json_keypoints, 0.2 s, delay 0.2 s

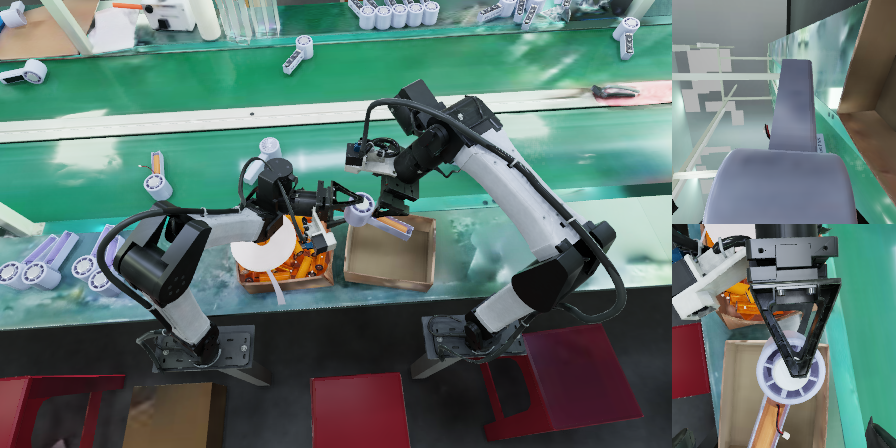R 243 -86 275, 7 47 -88, 99 -14 0, 92. L 260 -45 188, -9 -99 -13, -2 13 -99, 59. Camera -151 3 899, 46 0 -89, -4 -100 -2
{"right": {"points": [234.5, -142.8, 379.9, 187.4, -78.3, 274.3, 298.2, -93.5, 274.8]}, "left": {"points": [270.6, 73.8, 203.4, 259.4, -39.5, 148.9, 261.3, -49.9, 226.9]}}

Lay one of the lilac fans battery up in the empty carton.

{"right": {"points": [234.3, -141.7, 378.7, 186.1, -77.3, 273.5, 297.0, -91.2, 273.6]}, "left": {"points": [262.9, 75.4, 211.7, 251.9, -41.0, 178.8, 252.2, -45.5, 216.3]}}
